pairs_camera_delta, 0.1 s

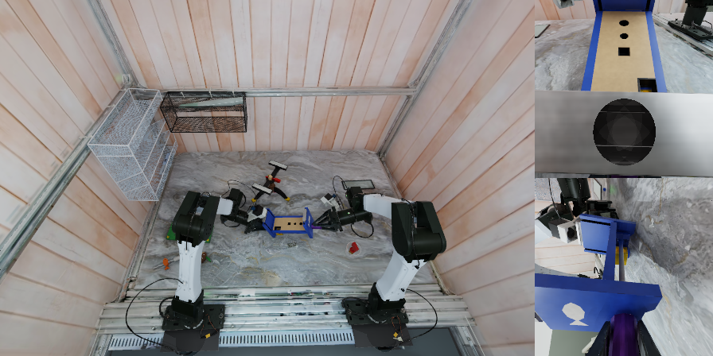R 193 183 874, -91 31 26, 39 53 75, 23. L 3 203 943, 93 34 13, -18 75 -63, 20. Camera 880, 0 -63 -78

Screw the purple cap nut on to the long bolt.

R: position x=-1 y=+1 z=-2 rotation rx=-0.4 ry=-0.5 rz=+0.4 grip=-15 | L: position x=+0 y=+0 z=+0 grip=-13
